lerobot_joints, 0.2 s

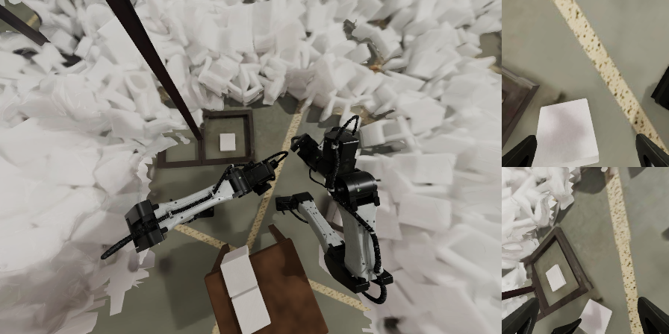R joints 7 50 65 -65 -1 50, 224 -229 273, 64 10 -76, -49 -71 -50, 93. L joints -68 90 64 -39 -1 -9, 139 -78 120, 16 -38 -91, -86 -51 6, 93. Camera 74 -6 772, 17 -5 -98, -8 -100 4
{"right_j1.pos": 7.4, "right_j2.pos": 49.8, "right_j3.pos": 65.3, "right_j4.pos": -65.1, "right_j5.pos": -0.7, "right_j6.pos": 50.2, "right_grip.pos": 99, "left_j1.pos": -67.6, "left_j2.pos": 89.8, "left_j3.pos": 63.5, "left_j4.pos": -39.4, "left_j5.pos": -0.6, "left_j6.pos": -9.4, "left_grip.pos": 99}

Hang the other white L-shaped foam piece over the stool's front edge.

{"right_j1.pos": 7.4, "right_j2.pos": 49.8, "right_j3.pos": 65.3, "right_j4.pos": -65.1, "right_j5.pos": -0.7, "right_j6.pos": 50.2, "right_grip.pos": 100, "left_j1.pos": -65.8, "left_j2.pos": 92.1, "left_j3.pos": 61.2, "left_j4.pos": -34.0, "left_j5.pos": -3.1, "left_j6.pos": -13.2, "left_grip.pos": 100}
